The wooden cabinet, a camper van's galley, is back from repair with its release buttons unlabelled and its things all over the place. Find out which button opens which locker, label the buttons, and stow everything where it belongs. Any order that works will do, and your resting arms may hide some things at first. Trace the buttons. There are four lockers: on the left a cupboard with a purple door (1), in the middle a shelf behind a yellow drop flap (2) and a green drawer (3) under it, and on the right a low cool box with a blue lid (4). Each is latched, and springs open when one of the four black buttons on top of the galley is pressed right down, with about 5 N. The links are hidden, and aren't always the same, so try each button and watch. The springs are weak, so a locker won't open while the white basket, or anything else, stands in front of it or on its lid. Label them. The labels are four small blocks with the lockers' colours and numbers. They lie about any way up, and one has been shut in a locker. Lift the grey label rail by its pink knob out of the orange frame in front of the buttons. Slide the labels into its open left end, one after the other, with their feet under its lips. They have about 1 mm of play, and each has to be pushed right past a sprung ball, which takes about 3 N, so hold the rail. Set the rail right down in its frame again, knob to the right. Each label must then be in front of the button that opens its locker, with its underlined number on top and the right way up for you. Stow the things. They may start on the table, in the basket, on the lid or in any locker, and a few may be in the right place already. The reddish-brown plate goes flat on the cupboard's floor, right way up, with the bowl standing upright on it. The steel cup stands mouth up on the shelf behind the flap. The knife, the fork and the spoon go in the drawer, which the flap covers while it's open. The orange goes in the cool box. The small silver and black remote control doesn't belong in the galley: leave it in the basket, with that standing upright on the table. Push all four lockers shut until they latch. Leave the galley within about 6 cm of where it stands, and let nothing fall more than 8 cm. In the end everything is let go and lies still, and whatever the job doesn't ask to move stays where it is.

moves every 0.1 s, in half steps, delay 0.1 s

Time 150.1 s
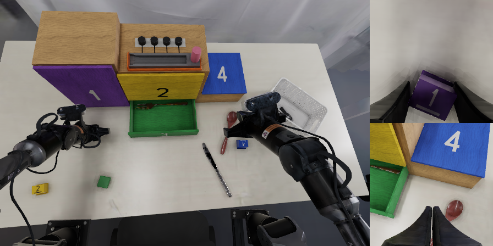C571 R547628299482577562596500529000 L424675294494596526599501517042

hold
hold
hold
R500500500500500500533 L500500500500500500519
R500500500500500500533 L500500500500500500519
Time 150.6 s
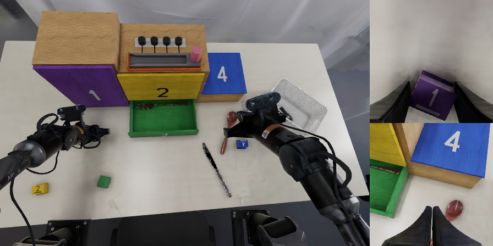C571 R547628299482577562596500529005 L424675293494596526599501517043

R500500500500500500522 L500500500500500500517
hold
hold
hold
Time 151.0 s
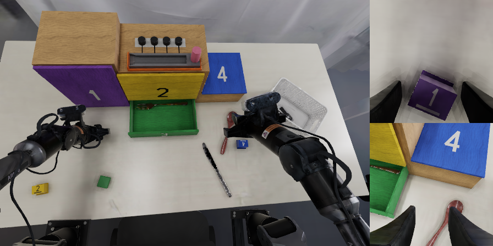C571 R547628299482577562596500529033 L424675294494596526599501517060

hold
R502524496490508501500 L500478494
R506546492480516503500 L501454488
R511588485460532503500 L505426480504504500500
R513622477446544505500 L509408477508510501500
R518640469440554502500 L529384486520522499500
